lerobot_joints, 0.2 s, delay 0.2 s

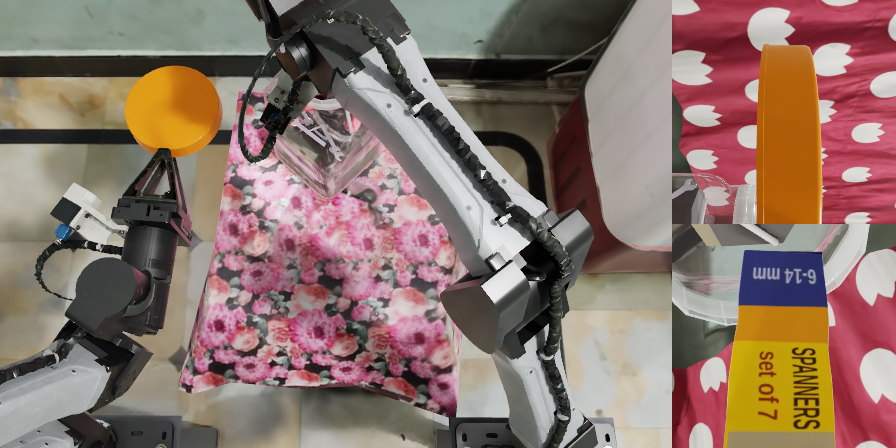R joints 38 126 137 -72 29 -114, 455 -31 339, 64 -13 -76, 49 83 28, 37. L joints -32 76 9 68 -27 -89, 323 171 273, 100 -8 2, -2 -1 100, 19. Camera 32 -37 919, 32 1 -95, 0 -100 -1
{"right_j1.pos": 37.7, "right_j2.pos": 126.3, "right_j3.pos": 137.2, "right_j4.pos": -71.6, "right_j5.pos": 29.4, "right_j6.pos": -113.8, "right_grip.pos": 39, "left_j1.pos": -31.6, "left_j2.pos": 76.1, "left_j3.pos": 9.5, "left_j4.pos": 67.8, "left_j5.pos": -27.0, "left_j6.pos": -89.1, "left_grip.pos": 21}

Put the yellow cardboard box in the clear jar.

{"right_j1.pos": 35.1, "right_j2.pos": 131.4, "right_j3.pos": 137.2, "right_j4.pos": -71.9, "right_j5.pos": 17.8, "right_j6.pos": -113.6, "right_grip.pos": 28, "left_j1.pos": -31.6, "left_j2.pos": 76.1, "left_j3.pos": 9.5, "left_j4.pos": 67.8, "left_j5.pos": -27.0, "left_j6.pos": -89.1, "left_grip.pos": 0}
